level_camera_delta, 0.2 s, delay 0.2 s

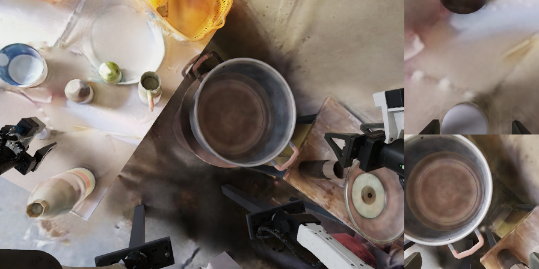R 418 404 20, -11 90 42, 98 2 20, 94. L -267 697 10, 44 77 46, 75 -3 -67, 63. Camera 714, 24 97 3, 97 -24 0

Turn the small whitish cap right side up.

L498502508502498503499
